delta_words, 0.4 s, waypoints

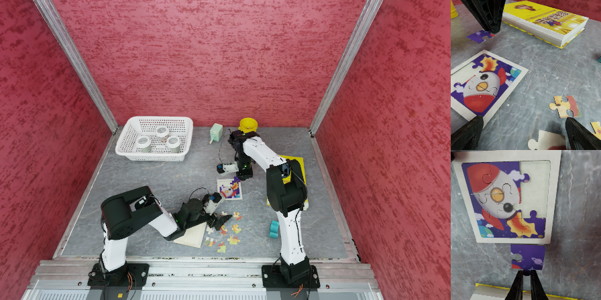R 86 804 492, 1 100 -4, -6 4 100, 8. L 0 847 367, 78 41 48, 54 -5 -84, 93. Camera 866, 1 78 63, 100 -1 0

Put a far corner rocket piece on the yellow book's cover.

R right 115 down 3 near 2 tipaway 1 ccw 1 close 7 L left 2 down 10 near 4 tipnear 2 cw 1 tipleft 1 open 1
